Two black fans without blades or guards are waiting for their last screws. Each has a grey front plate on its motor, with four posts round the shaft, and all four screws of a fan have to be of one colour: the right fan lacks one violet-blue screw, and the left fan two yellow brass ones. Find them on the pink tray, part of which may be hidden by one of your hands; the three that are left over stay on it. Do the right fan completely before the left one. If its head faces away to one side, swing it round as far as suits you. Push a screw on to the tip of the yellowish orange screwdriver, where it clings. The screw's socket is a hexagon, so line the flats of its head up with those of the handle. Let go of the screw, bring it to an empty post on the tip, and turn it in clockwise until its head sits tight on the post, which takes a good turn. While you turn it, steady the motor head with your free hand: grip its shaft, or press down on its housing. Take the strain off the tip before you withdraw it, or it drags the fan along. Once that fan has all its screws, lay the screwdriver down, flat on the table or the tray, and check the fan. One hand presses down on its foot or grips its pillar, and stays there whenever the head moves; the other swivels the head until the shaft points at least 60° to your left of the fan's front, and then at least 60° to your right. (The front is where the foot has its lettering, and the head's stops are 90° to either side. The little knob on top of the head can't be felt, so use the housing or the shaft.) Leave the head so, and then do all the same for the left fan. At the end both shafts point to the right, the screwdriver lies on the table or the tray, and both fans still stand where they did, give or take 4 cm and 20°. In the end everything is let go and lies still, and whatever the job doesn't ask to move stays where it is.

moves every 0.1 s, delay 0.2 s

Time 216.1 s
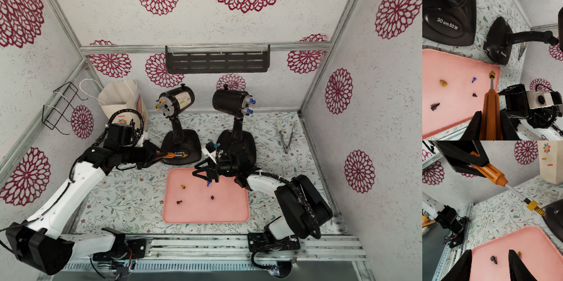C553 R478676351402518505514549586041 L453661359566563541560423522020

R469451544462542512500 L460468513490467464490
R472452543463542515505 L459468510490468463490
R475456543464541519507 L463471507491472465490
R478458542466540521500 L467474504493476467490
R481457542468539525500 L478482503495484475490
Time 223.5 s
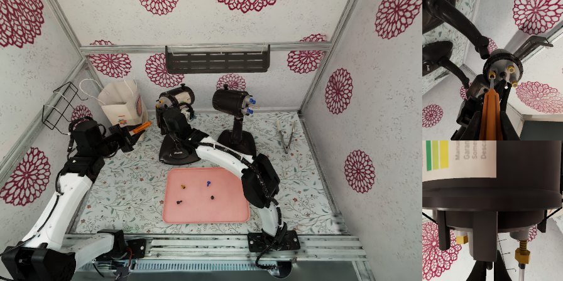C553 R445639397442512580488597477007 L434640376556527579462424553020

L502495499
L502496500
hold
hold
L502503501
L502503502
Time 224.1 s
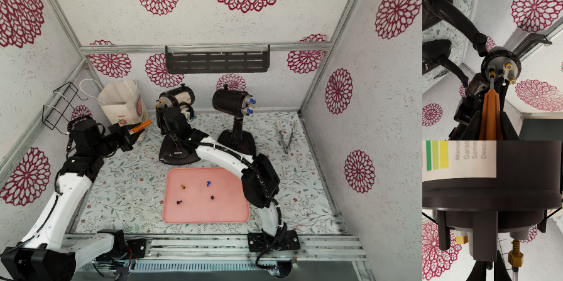C553 R445639397442512580488597477007 L434638376556526579462423552020

L502503503
L502502504
L502501504501500501490
L503500505
L502500505
L503500506
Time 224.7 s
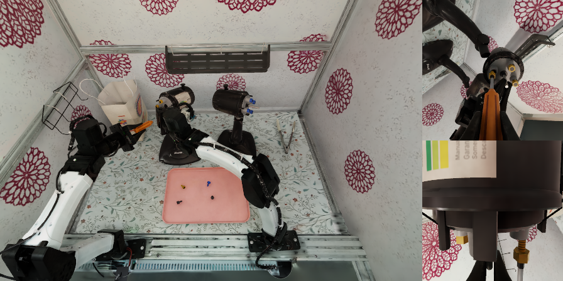C553 R445639397442512580488597477007 L435639377557527578463424553020

L503502505502500503490
R500499499500499501494 L504503505503501505490
R498499498 L503503504507503510490
R497498497500498501494 L503504503510504515490
R497498497 L503504502516507524490
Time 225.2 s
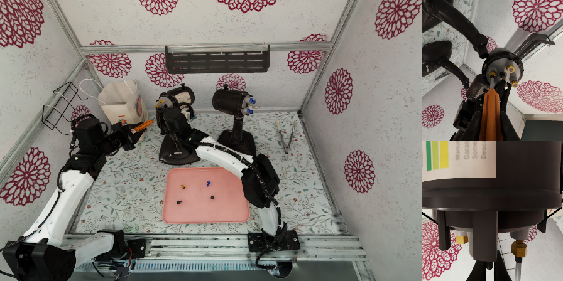C553 R445639397442512580488597477007 L435639378556527578465422552020

R497498497 L502504502522510532490
R497498497 L502504502531514544490
R497498497 L502505503538517554490
R497498497 L502505503543520562490
R497498497 L501505503546521566490
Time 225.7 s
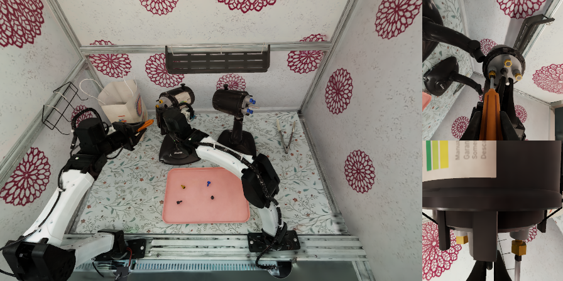C553 R445639397442512580488597477007 L436639378556527579499406533020

R497498497 L501505503548521568490
R498498497 L500505503548521568490
R498498498 L500505503549522569490
R498498498 L500505503549522569490
R498498498 L500505503549522569490
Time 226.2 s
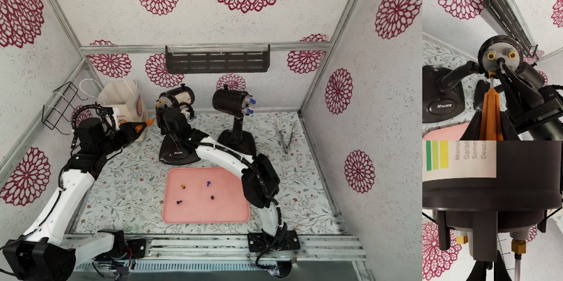C553 R445639397442512580488597477007 L436640378555527579568431476020

R499498498 L500505503549522569490
R499498498 L499504503549522568490
R499499498 L499504504549522568490
R501499501 L499504504549522568490
R504500504500501500494 L500503503549522568490
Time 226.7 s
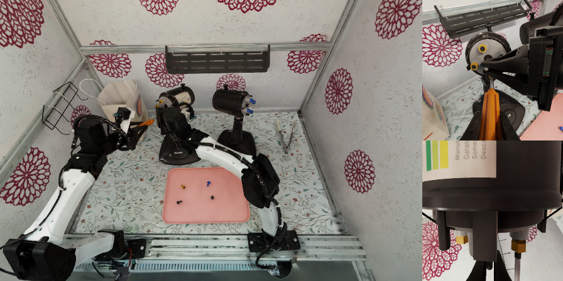C553 R445639397442512580488597477007 L436640378555527579576522439020

R504500504 L501503503549522568490
R504500504 L501502502549522568490
R504500504 L500501502549522568490
R504500504 L500501502549521568490
R504500503 L499500501534515546490
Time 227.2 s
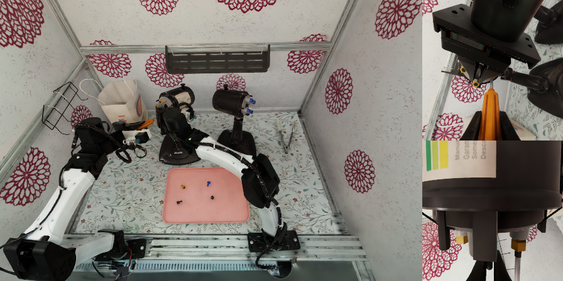C553 R445639397442512580488597477007 L436641379555526579501595468020

R503501502 L498500499518508525490
R504501503500502500494 L496498497507502508490
R505502505 L496497494501500499490
R506503505500503499494 L494495492502500499490
R507503506500503499494 L493494490504500501490
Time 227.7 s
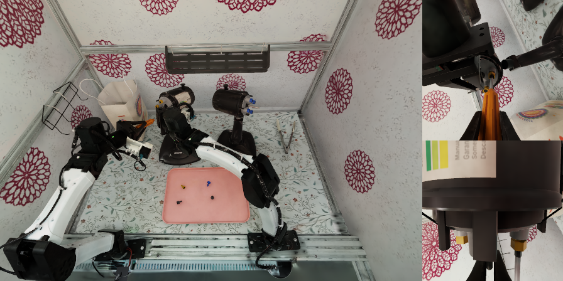C553 R445639397442512580488597477007 L436641379555526579464593495020

R507503506500503499494 L493493489502499499490
R507504506500503499494 L493493489501498496490
R503502502500501499494 L491494486500499497490
R499500499500500500494 L488495482500501500490
L490495483
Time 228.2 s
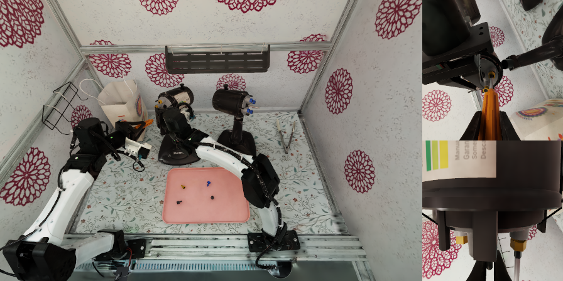C553 R444639397440512579488596476007 L435640378555526579464593494020

L495500488
L499505495
R502500501 L498505497
L498504498
L498503499
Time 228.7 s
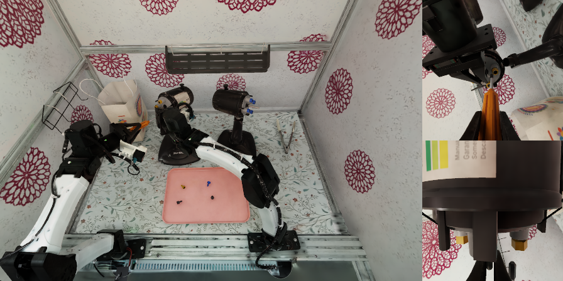C553 R444639397440512579488596476007 L433638374556525579464593497020

L499502499
L499502499
hold
hold
hold
L500502500
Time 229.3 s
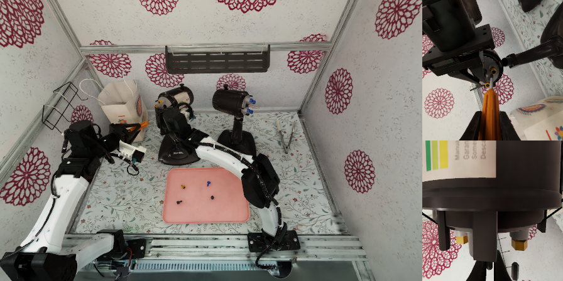C553 R444639397440512579488596476007 L432638374556525579464593496020

L500503500
L500503500
L500503500
hold
hold
hold
